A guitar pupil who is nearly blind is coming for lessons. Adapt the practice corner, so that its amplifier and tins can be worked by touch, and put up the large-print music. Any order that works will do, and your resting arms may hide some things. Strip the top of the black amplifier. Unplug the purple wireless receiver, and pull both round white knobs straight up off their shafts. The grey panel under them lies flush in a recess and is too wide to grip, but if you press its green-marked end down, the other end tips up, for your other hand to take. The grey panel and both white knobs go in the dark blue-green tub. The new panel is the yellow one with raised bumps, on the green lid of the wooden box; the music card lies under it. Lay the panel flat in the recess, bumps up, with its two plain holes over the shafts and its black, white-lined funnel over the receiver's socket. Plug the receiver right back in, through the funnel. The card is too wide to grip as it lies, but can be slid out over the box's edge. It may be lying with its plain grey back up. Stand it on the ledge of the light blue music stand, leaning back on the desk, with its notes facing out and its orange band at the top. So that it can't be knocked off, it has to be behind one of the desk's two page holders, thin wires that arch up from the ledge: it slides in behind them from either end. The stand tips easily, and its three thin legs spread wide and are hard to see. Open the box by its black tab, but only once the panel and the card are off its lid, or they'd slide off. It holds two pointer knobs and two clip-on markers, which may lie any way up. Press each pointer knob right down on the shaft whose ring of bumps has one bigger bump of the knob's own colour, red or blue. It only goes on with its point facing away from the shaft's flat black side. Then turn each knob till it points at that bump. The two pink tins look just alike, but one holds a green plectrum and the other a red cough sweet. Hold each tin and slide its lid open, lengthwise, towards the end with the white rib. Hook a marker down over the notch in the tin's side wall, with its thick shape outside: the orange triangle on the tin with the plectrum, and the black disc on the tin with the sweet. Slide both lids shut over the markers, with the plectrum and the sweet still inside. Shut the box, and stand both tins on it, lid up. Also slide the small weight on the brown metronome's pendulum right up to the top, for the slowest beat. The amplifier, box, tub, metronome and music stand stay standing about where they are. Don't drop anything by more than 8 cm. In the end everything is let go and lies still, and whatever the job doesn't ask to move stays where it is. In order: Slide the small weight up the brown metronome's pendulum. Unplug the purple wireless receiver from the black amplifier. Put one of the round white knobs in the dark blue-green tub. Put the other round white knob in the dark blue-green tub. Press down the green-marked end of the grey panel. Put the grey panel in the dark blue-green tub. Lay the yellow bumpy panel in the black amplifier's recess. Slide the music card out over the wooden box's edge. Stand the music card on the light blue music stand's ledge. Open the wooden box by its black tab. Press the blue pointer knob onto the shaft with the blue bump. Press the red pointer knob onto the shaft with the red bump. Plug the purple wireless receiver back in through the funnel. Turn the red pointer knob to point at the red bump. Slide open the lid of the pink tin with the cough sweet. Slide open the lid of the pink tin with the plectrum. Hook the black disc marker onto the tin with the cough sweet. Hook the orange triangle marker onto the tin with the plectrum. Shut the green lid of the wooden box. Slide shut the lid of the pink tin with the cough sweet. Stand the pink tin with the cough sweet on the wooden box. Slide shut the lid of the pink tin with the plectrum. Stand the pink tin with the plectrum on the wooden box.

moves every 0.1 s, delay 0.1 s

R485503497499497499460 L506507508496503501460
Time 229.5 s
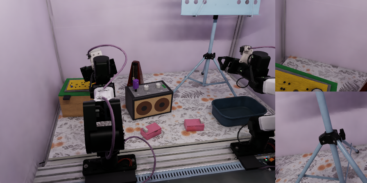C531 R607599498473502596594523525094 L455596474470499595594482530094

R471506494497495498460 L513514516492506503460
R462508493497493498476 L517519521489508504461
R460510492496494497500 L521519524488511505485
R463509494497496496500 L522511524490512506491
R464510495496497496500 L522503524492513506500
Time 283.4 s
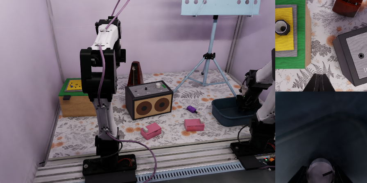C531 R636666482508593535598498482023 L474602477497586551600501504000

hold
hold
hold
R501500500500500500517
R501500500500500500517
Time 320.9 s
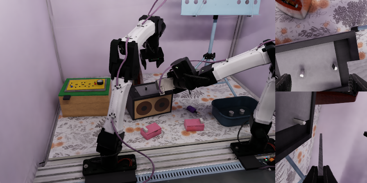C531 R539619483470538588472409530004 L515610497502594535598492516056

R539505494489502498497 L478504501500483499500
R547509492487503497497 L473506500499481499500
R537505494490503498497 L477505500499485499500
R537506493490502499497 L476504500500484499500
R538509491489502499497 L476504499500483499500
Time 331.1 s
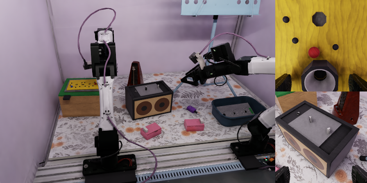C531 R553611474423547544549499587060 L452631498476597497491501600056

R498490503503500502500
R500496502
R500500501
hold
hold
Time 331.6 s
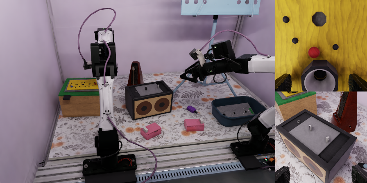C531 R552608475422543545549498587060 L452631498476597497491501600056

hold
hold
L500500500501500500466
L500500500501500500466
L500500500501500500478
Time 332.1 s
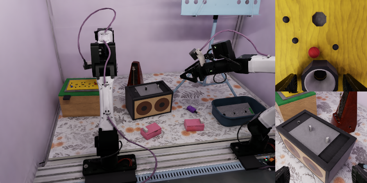C531 R552608475422543545549498587060 L452631498476597497491501600038

L500500500500500500491
L500500499500500500491
L500500499500500500491
L500492499502500501490
L500483499504500501490
L500474499506500501490
L500466500508500502490
L500466501509500502490
L500470500507500502490
L500477497505500501490
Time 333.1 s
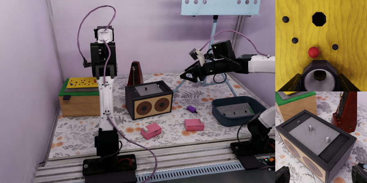C531 R552608475422543545549498587060 L452628499475597500491497600032

L500482497503500501490
L500484497503500501490
L500484497503500501490
L500485498503500501490
L500487499503500501490
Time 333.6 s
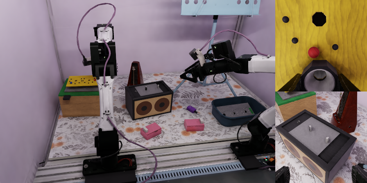C531 R552608475422543545549498587060 L452625498475597502491496600032

L500493500
hold
L499503501
L499504501
L500504501
L500504501
L500504501
L500504501
L500504501
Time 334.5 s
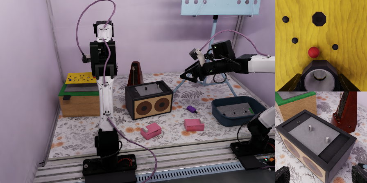C531 R552608475422543545549498587060 L452621498474597505491493599032

L500504500
L500503500
L500504500
L500504500
L500503500
L500503499
L500503500
L500503500
L505498499500508500490
L509491498502516500490
L513485496504524500490
L516473498508529500490
L519464501512531499490
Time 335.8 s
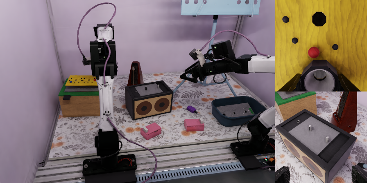C531 R552608475422543545549498587060 L453624496475597502501498600032

L520464503512532499490
L521471503510533499490
L521477503508534499490
L522480503508534499490
L522479504508534500490
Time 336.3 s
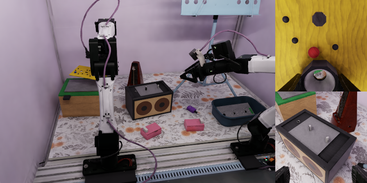C531 R552608475422543545549498587060 L458616493478596516534492594032

L522478503509535500490
L523477504509535501490
L523479503508535501490
L523479504508535501490
L523481504508535501490
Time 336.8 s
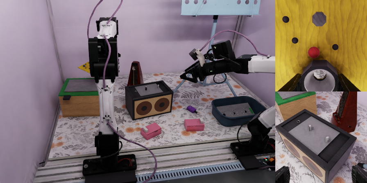C531 R552608475422543545549498587060 L463613492484595525565491576032

L523482503508534502490
L523482502508534502490
L524482503508535502490
L524483503508535502490
L524485503508535502490
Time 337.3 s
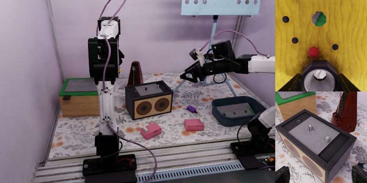C531 R552608475422543545549498587060 L468611490489595530587495549032

L524486502507535502490
L524486502507535502490
L524486502507535502490
L525488501507535502490
L525489501507535501490
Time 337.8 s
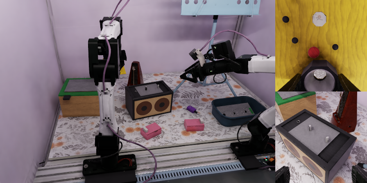C531 R552608475422543545549498587060 L473611489496595531599500515032

L525489501507535501490
L525490501506535500490
L526491501506535500490
L527493500505535500490
L527495499504535500490
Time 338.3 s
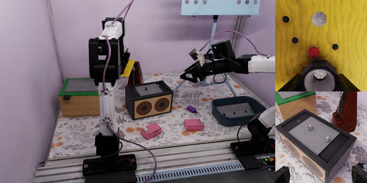C531 R552608475422543545549498587060 L478611487502595530598504480032

L527498498503535499490
L526500497502535499490
L526504496500535499490
L526507495499535499490
L527511494498535498490
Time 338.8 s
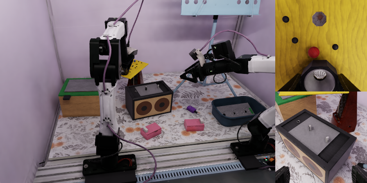C531 R552608475422543545549498587060 L484612487508596528584509447032

L527512494497535497490
L527513493496535496490
L528514493496535496490
L528513493496534495490
L527511494496532495490
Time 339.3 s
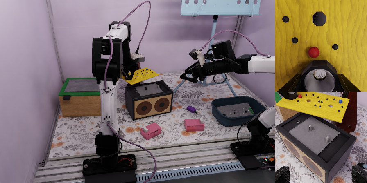C531 R552608475422543545549498587060 L489618485513598517560506421032

L523507494497526494490
L519505496498519493490
L517502498500514493490
L516501499501511493490
L516504499501509493490
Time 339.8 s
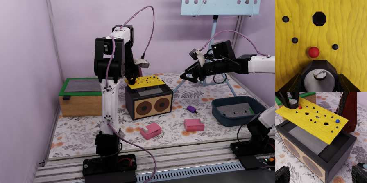C531 R552608475422543545549498587060 L492623484515599509541502409032

L516507498500509493490
L516509499500508493490
L516504501501507492490
L516501503502506492490
L515499503502505492490
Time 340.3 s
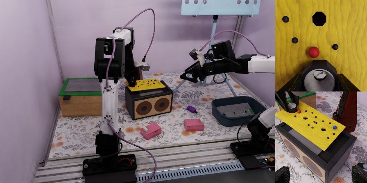C531 R552608475422543545549498587060 L492625483515599506537500407032

L515499503502504492490
L514499502502504492490
L514499502502504493490
L513499501501504493490
L510497501501503495490
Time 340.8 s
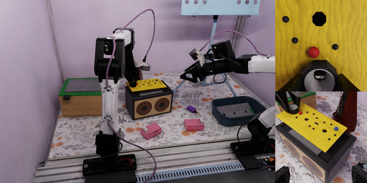C531 R552608475422543545549498587060 L494626483518598507535500406032

L506497501501502496490
L503498500
hold
hold
hold
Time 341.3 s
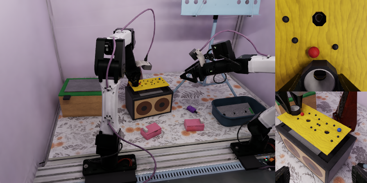C531 R552608475422543545549498587060 L496625484522597507533499405032

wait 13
L500501500
L500502501502500500490
L501504501
L502505503504500500490
L502506504504500500490
L502507505503500500490
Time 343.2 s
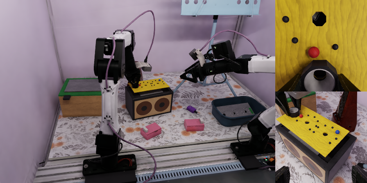C531 R552608475422543545549498587060 L496627482523597507533499405032

L502505506
L501506506
L501508505
L501508504
L501508504
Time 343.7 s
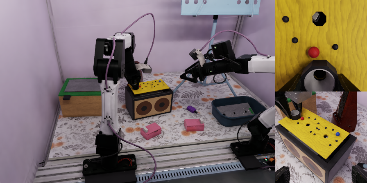C531 R552608475422543545549498587060 L496629483523597509532501405032

L500511503
L500511503
L501514503
L500517503
L500517503
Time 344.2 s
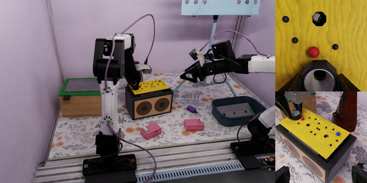C531 R552608475422543545549498587060 L496630483523597511532503405032

L500515502
L500515501
L500514501
L500512502
L500509502
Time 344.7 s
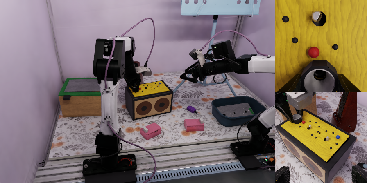C531 R552608475422543545549498587060 L496633483523597511532503405032

L500509502
L500509501
L500509502
L500509501
L500509501
L500509501
L500500500500500500490
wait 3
L501501501
L501502501
L501502502
L501503502
L502503502
L502503502
L501504502
L501505502
L501507502
L501508502
L501508502
L501508502
L501508502
L501508502
L501508502
L501508502
L501508502
L501508502
L501506502
L501503501
L501501501
L501499501
L501497502
L501496502
L502496502
L501496502
L502496502
L501496502
L501496502
L501496501
L500493501
L500493500
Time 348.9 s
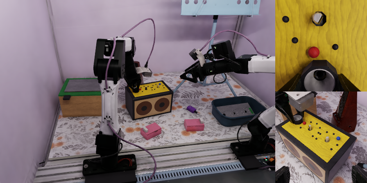C531 R552608475422543545549498587060 L497634484523597510532502405032

L500494500
L500496500
L500497500
L500497500
L500497500
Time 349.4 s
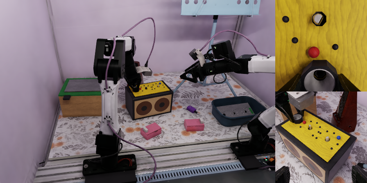C531 R552608475422543545549498587060 L497633484523597510532502405032

L500497500
L500497500
L500497500
L500497500
L500498500
L500498500
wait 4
L500502500
L499503500
L499506500499500500490
L499508500498500500490
L500510500
L500512500497500500490
L500514500496500500490
L500516500495500501490
L500516500495500501490
L501516500495500501490
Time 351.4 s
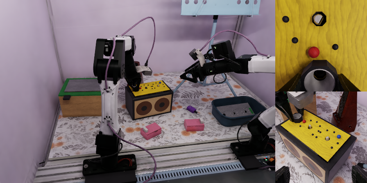C531 R552608475422543545549498587060 L497632484523597511532503405032

L500513500496500500490
L499512500497500500490
L499511500497500500490
L500511500497500500490
L501511499497501500490
L501509499
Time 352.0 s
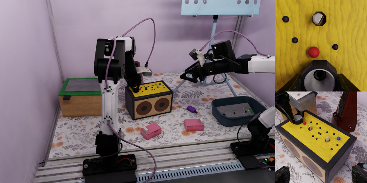C531 R552608475422543545549498587060 L497634484523597509532501405032

L500500500500500500490
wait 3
L500500500500500500524
L500500500500500500524
L500500500500500500519
hold
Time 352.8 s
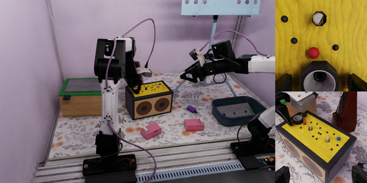C531 R552608475422543545549498587060 L497635484523597508532500405054

L500497500
L500498500
L498483499
L496468498
L486462503501494500526
L476462506500489500526
L464478507497482500516
L458491509495477501500
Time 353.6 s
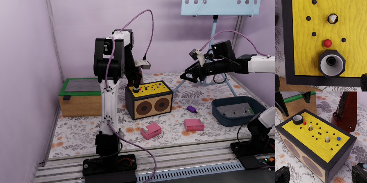C531 R552608475422543545549498587060 L493625487523596514537504407080

L458500512495475501500
L458503514496474501500
L457501516497474501500
L456498518499473502500
L456497520499473502500
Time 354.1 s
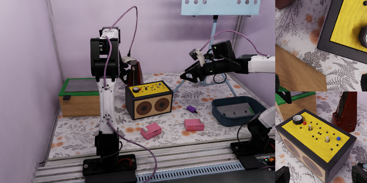C531 R552608475422543545549498587060 L478625492520597516563500422080

L456498520499472502500
L455499520499472502500
L454500518499472501500
L454499518499472501500
L455499518499472501500
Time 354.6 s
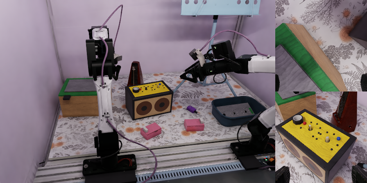C531 R552608475422543545549498587060 L462625501514597522585500447080

L455499518499472501500
L456500516499472501500
L468499508498479501500
L470499507498480501500
L473498506498482501500
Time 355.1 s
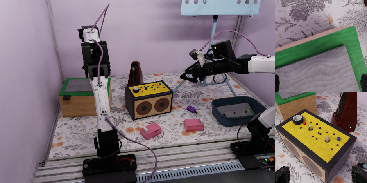C531 R552608475422543545549498587060 L448626508508596526597499474080

L472498508499482502500
L476500503498486502500
L479500500498487502500
L482498500498489502500
L482497502499489502500
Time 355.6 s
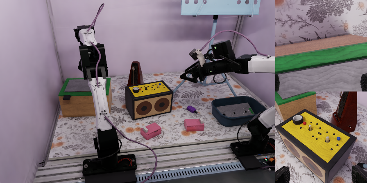C531 R552608475422543545549498587060 L441626512504596527599499490080

L482498501499490502500
L483500499498491501500
L484500499498491501500
L484499500498492502500
L486500499498492502500
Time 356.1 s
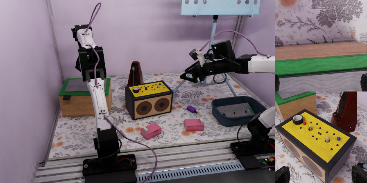C531 R552608475422543545549498587060 L437626514502596529600498499080

L489499497498494502500
L491499495498495502500
L492498494498496502500
L492498495498497502500
L492498496499497503500
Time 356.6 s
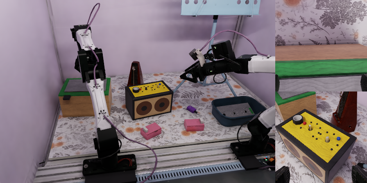C531 R552608475422543545549498587060 L436626515502596528600498503080

L492498496499498503500
L494499496499498502500
L496499497
L498499498
L500499498
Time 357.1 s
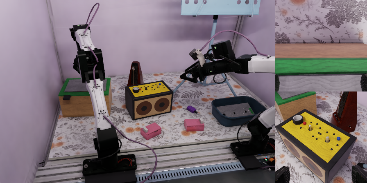C531 R552608475422543545549498587060 L434626514499596527600500505080

L501499499
L502499499
L502499499
L501499499
L501497500
L501494501
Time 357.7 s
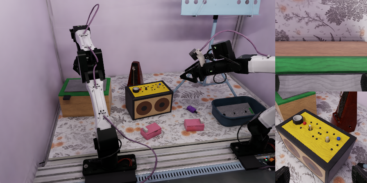C531 R552608475422543545549498587060 L434627513499597525600499505080

L501494501
L501494501
L501494502
L500496502
L500498502
L500498502
